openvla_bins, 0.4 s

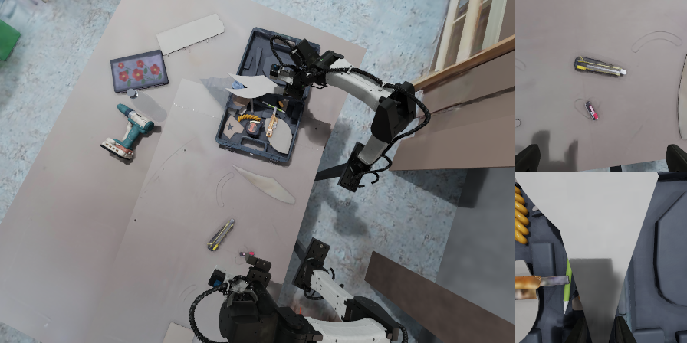R 116 -323 861, -38 1 92, 33 -93 14, 23. L -48 280 598, -42 -13 90, 45 -89 9, 94. Camera 938, 0 -9 -100

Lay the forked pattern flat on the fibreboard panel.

106 158 127 129 127 127 43 128 128 128 128 128 128 255
